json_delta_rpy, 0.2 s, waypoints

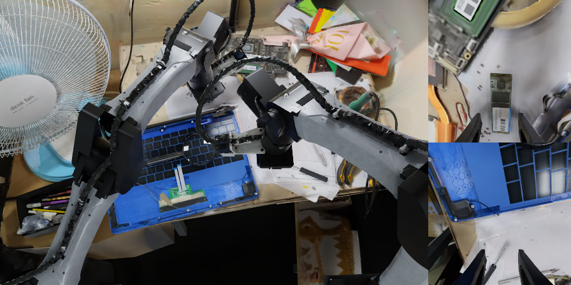R 285 -104 64, 1 6 -100, 100 -2 1, 38. L 474 21 13, 17 -10 -98, -87 -47 -10, 43. Camera 29 17 810, 36 -1 -93, -4 -100 0

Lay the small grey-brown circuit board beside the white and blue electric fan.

{"right": {"position": {"x": 0.4, "y": 10.0, "z": 2.0}, "rotation": {"roll": 0.2, "pitch": 0.8, "yaw": 2.4}, "grip": 0.41}, "left": {"position": {"x": -9.6, "y": 10.4, "z": 30.0}, "rotation": {"roll": -1.1, "pitch": 0.7, "yaw": 5.4}, "grip": 0.47}}
